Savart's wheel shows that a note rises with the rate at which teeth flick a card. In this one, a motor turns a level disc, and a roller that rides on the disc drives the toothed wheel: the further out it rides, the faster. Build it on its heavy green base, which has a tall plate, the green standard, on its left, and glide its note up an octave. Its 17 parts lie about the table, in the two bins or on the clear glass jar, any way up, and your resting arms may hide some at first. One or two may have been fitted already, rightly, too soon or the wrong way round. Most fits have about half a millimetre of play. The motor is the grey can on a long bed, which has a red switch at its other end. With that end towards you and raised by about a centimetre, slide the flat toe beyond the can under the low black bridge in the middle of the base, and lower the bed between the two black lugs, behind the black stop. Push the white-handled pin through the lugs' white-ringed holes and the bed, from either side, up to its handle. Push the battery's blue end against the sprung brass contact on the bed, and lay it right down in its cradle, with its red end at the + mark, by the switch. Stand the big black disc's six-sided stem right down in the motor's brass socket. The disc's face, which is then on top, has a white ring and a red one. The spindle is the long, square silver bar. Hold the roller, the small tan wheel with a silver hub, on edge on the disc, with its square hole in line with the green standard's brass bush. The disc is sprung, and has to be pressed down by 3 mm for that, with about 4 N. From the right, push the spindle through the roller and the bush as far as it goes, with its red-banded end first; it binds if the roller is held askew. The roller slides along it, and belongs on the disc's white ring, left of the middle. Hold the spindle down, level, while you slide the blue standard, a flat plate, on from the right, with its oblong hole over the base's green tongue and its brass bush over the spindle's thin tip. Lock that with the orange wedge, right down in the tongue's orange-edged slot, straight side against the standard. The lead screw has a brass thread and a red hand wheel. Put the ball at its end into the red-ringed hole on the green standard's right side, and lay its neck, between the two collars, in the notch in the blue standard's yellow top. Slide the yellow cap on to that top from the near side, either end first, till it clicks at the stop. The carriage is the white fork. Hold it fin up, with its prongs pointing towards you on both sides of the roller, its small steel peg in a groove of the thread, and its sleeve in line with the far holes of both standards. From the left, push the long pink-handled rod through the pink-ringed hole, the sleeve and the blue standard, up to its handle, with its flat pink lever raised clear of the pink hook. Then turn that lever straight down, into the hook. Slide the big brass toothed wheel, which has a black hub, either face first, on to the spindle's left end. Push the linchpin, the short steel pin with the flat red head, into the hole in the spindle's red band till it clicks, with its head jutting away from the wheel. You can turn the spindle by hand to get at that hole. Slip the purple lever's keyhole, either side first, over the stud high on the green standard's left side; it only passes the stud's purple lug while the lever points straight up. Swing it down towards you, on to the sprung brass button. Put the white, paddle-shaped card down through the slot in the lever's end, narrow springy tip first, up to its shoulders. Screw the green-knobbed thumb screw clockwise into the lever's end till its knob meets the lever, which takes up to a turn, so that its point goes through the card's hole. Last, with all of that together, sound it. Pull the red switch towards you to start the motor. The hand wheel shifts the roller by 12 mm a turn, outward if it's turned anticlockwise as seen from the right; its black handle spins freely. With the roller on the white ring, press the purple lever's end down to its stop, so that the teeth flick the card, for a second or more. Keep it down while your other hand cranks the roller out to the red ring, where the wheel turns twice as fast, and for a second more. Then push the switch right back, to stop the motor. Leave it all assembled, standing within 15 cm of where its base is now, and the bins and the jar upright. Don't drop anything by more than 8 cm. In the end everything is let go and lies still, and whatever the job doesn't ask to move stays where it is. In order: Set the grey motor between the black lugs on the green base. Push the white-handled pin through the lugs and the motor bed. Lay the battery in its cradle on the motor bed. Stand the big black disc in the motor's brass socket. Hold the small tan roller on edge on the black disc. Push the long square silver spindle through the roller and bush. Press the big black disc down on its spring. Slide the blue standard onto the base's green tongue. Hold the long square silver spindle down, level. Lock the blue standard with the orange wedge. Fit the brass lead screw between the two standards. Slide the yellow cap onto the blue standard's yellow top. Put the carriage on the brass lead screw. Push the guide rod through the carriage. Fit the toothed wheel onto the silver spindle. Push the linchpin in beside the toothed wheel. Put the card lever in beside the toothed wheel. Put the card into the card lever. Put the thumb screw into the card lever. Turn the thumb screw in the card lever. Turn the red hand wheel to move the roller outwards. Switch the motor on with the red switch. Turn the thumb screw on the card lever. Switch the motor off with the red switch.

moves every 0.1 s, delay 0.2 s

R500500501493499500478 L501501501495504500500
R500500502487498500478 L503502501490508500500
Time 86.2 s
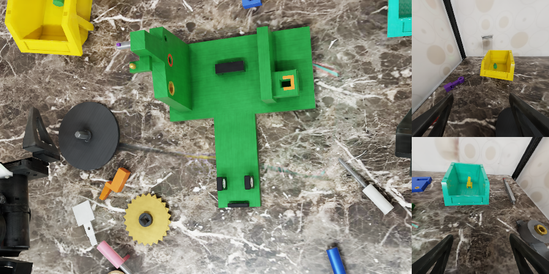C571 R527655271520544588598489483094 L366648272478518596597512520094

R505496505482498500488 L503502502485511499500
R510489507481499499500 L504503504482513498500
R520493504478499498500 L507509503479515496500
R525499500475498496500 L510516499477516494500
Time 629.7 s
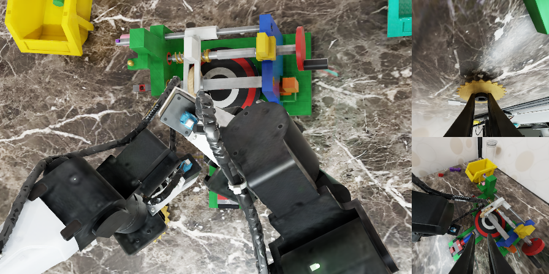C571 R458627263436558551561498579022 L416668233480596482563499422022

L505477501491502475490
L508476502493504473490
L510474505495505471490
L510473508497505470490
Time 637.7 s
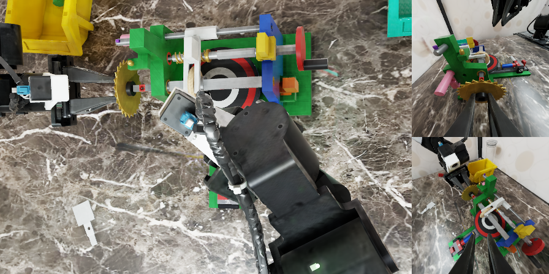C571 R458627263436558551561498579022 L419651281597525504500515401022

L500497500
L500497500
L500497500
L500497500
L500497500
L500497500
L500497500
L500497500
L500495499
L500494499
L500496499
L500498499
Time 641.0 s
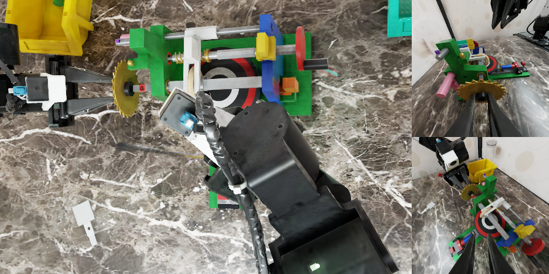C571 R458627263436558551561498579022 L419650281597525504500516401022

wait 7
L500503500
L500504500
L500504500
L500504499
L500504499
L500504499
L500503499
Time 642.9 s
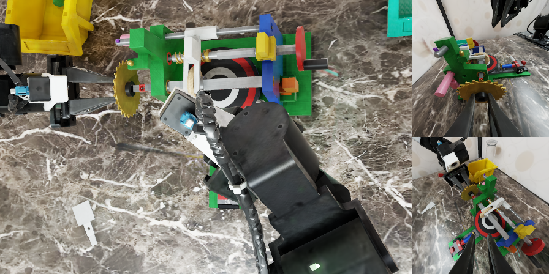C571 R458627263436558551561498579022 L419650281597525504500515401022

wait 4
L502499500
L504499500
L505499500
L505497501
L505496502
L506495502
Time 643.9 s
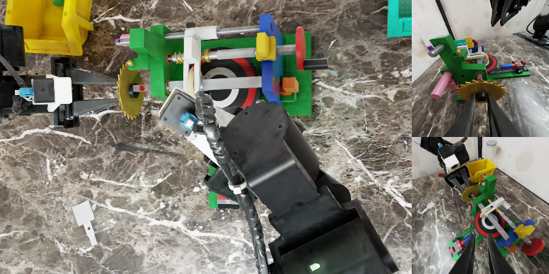C571 R458627263436558551561498579022 L420651281597525504500515401022

L507494501
L508492501
L508491500
L508491499
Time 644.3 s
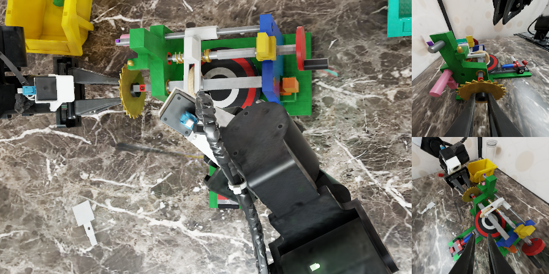C571 R458627263436558551561498579022 L420653281597525505502513401022

L508490499502502500490
L508490499503502500490
L508490499503502500490
L508490499503502500490
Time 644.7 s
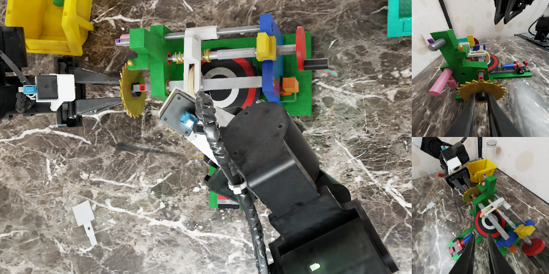C571 R458627263436558551561498579022 L420653281597525505502512401022

L508490499503502500490
L507490499503502500490
L507491499503502499490
L507491499503502499490
L507490499503502499490
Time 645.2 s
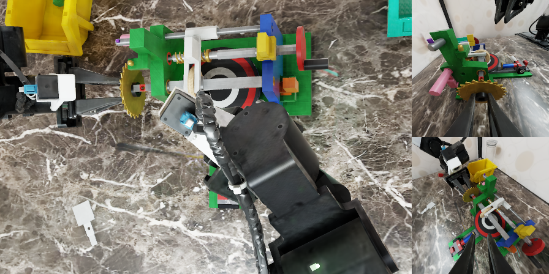C571 R458627263436558551561498579022 L420653281596526505502512401022

L507490499503502499490
L507491499503502499490
L507491499503502499490
L507491499503502499490
L507491499503502499490
L507491499503502499490
L507491499503502499490
L505490499503502499490
L502490499503502499490
L500490499503502499490
L498490500504502498490
L496490500503502498490
L493490500502502497490
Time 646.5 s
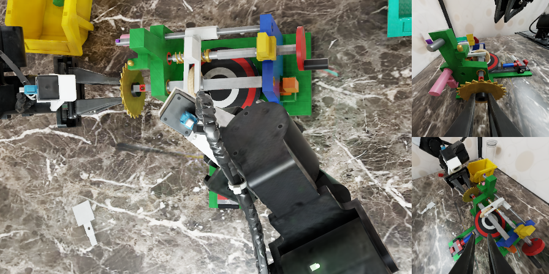C571 R458627263436558551561498579022 L420653281596528505501514401022

L493490501501501497490
L494492501500501497490
L496495501499500497490
L499496501499499496490
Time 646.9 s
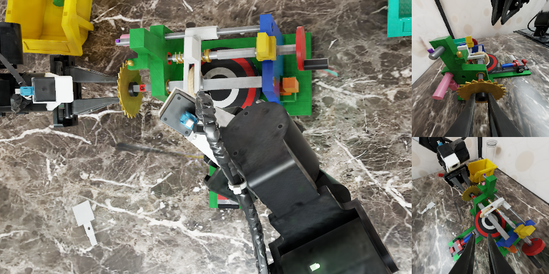C571 R458627263436558551561498579022 L420650281596528504499516401022

L498497501499499496490
L497498501499499496490
L497497500499499497490
L497497500
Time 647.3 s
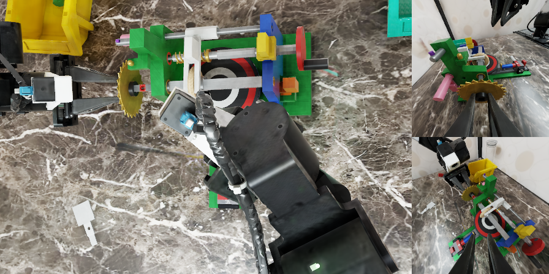C571 R458627263436558551561498579022 L420650281596527504499517401022

L497498500
L497497500
L497498500
L497498500
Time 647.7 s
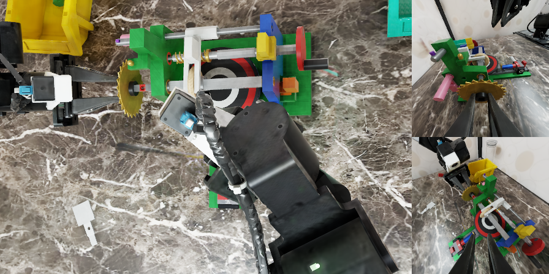C571 R458627263436558551561498579022 L420650281596527504499516401022

L496498500
L496498500
L497498500
L498498500
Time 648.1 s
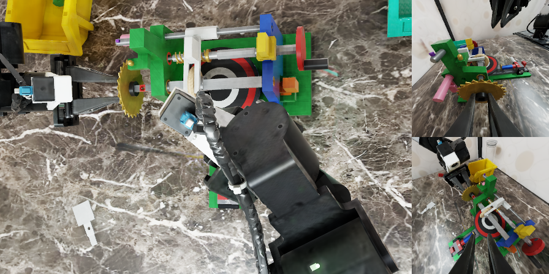C571 R458627263436558551561498579022 L420650281597526504499516401022

L498498500
L499498500
L499499500
L499499499
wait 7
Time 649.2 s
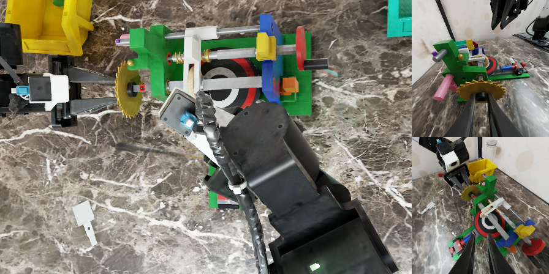C571 R458627263436558551561498579022 L420650281597525504500515401022

L502500502
L502501502
L503501503
L503501503
L504501503
L505501503
L504501502
L504500502
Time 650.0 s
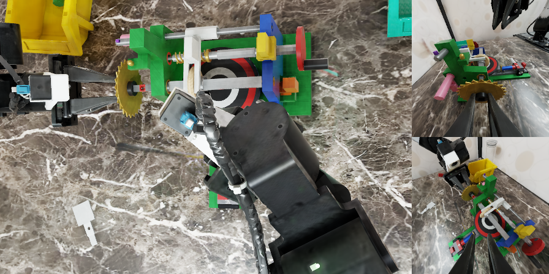C571 R458627263436558551561498579022 L420650281597525504501514401022

L503500502
L503500502
L503500502
L502500502
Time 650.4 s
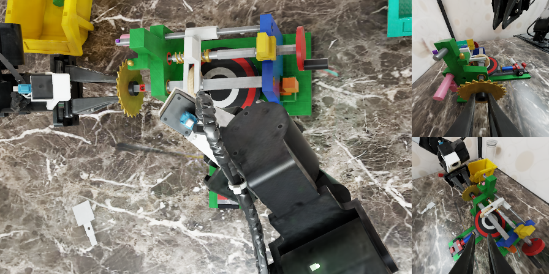C571 R458627263436558551561498579022 L420650281597524504501514401022

hold
hold
hold
hold
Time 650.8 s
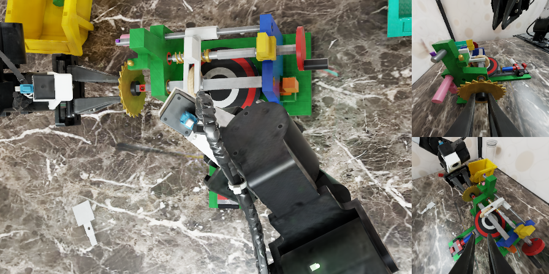C571 R458627263436558551561498579022 L421650281597524504500514401022

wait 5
L503500501
L505500501
L508500501
L509500501
L509500501
L509500501
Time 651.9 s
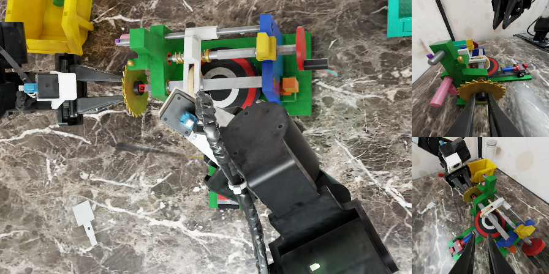C571 R458627263436558551561498579022 L423650281597525503500514401021

L509500501
L509500501
L509500501
L509500501
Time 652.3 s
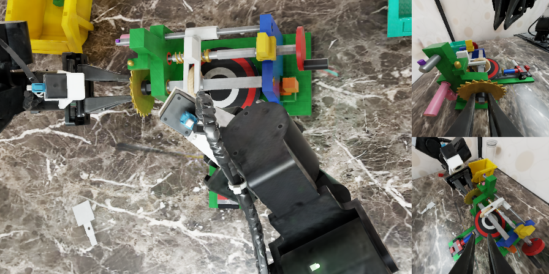C571 R458627263436558551561498579022 L426650281597525503500514401021

L509500501
L509500501
L506500501
L506500501
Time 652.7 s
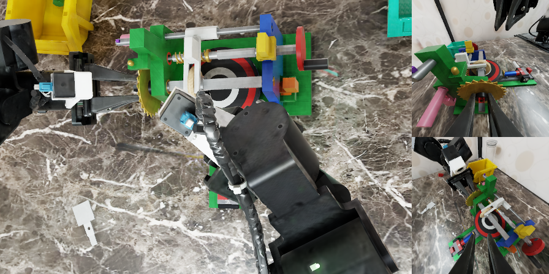C571 R458627263436558551561498579022 L428650281597525504500513401021

L506500501503501500490
L506500501503502500490
L506500501504502500490
L506500501504502500490
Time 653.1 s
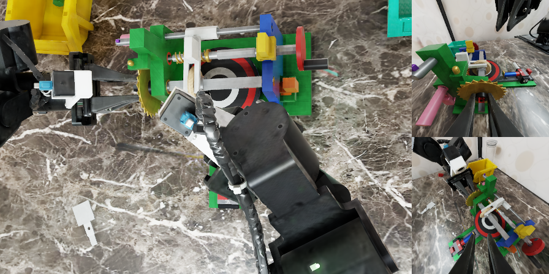C571 R458627263436558551561498579022 L428650281597525504501512401022

L506500501503502500490
L506500501503501500490
L505500501503501500490
L505500502504501500490
L506500501503501500490
L506500501503502500490
L505500501504501500490
L505500501504501500490
L505500501503501500490
L505500501503502500490
L506500501503502500490
L505500501503501500490
L503500501501501500490
L500500500500500500490
L500501500500500500522
L500500500500500500522
L500501500500500500519
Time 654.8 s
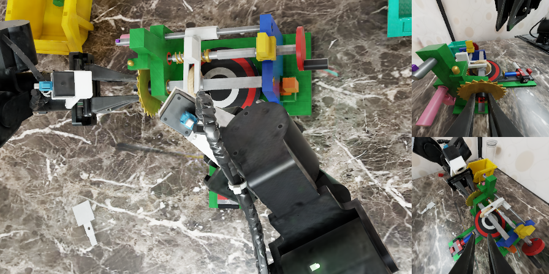C571 R458627263436558551561498579022 L428650281597525504501512401022

L500501498
L500501497
L500502497
L500502497
L500502497
L500502497
L500501497
L500502497
L500501498
L500501498
L500501498
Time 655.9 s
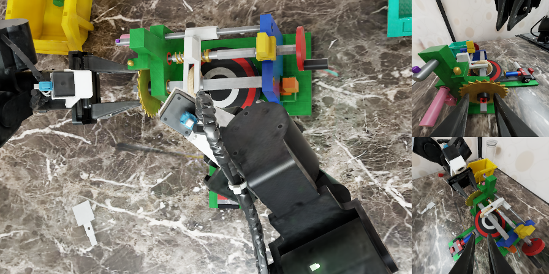C571 R458627263436558551561498579022 L428650282597525505501514401042

hold
hold
hold
hold
